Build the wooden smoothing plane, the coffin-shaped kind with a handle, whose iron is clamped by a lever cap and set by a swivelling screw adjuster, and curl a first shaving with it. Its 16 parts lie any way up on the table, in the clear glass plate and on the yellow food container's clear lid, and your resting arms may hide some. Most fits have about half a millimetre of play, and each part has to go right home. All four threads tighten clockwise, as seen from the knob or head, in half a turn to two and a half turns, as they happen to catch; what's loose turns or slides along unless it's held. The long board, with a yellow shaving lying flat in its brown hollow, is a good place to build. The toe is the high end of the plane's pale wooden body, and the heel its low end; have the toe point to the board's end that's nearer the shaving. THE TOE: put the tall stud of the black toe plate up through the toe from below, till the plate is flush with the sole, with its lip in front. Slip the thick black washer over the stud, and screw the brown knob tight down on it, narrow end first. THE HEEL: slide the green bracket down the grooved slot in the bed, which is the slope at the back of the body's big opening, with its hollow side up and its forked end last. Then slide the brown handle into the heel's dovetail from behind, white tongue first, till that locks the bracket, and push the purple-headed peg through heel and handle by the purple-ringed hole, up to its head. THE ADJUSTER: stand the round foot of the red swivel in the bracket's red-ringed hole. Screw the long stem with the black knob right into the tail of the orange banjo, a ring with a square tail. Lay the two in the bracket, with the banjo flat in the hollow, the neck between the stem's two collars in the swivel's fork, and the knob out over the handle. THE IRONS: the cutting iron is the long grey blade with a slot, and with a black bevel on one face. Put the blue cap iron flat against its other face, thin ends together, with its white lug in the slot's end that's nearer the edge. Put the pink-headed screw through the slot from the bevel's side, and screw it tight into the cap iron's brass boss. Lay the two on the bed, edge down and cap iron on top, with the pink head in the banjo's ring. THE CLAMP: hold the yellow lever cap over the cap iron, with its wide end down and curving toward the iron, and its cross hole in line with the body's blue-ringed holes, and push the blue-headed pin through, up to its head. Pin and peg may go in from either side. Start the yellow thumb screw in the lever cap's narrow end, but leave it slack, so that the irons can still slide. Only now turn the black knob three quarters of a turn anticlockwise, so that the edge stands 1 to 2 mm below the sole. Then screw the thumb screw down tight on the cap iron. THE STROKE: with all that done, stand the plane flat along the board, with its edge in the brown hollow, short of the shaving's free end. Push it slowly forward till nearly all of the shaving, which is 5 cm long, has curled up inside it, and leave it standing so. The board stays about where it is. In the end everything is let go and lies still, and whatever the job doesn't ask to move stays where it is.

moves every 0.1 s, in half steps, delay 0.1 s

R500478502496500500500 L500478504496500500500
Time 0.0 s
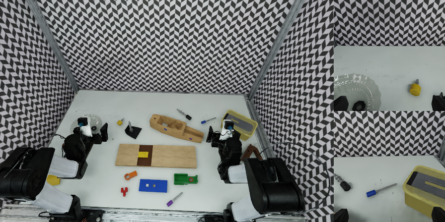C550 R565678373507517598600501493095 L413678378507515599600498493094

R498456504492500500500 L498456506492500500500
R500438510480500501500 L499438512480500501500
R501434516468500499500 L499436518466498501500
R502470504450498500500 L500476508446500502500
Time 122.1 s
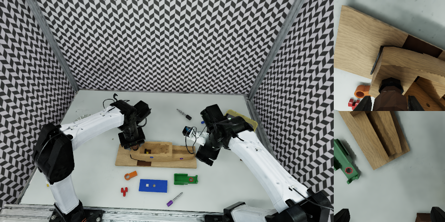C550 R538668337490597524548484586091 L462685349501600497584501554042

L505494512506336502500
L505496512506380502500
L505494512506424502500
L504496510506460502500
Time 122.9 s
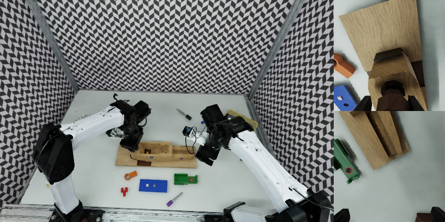C550 R538668337490597524548484586091 L462685348501600498528502596042

L502496510
L500496510
L500498508
L500500504
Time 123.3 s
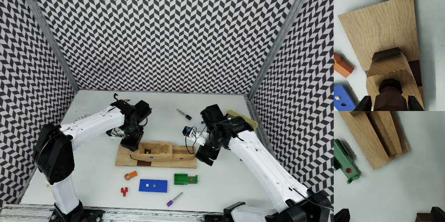C550 R538668337490597524548484586091 L462684349501600500528500596042

hold
hold
hold
hold
L500502500498500500460
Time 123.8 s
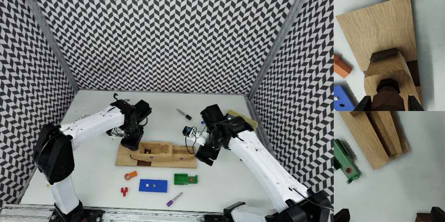C550 R538668337490597524548484586091 L462684350501600501528499596042

L500502500498500500460
L500502500498500500470
L500502500498500500469
L500502500498500500469
L500504500
L500508500
L500508500500516500490
L502508500500532500490
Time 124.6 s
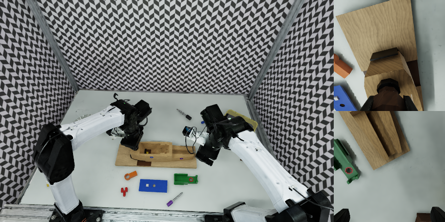C550 R538668337490597524548484586091 L462684350500600501529499596032

L502508500500544500490
L500508500500550500490
L500508500500554500490
L500508500500554500490
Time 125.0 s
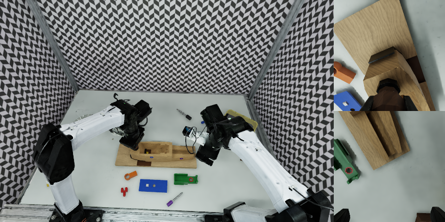C550 R538668337490597524548484586091 L462684350500600501549499587032

L500508500500556500490
L502508500500556500490
L502508500500556500490
L500508500500556500490
